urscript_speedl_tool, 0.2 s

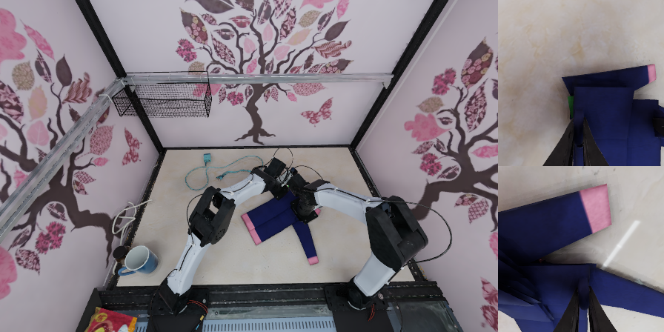R 218 769 350, 3 100 9, 46 6 -89, 13. L 157 748 470, 53 81 26, 49 -4 -87, 12. Camera 799, -1 77 64, 100 1 0

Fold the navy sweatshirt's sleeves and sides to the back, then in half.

speedl(in_tool([0.000, 0.000, 0.000, 0.00, 0.00, 0.00]), a=5) # right
rq_move(242) # right
speedl(in_tool([0.002, -0.001, 0.002, 0.01, 0.03, 0.01]), a=5) # left
rq_move(241) # left
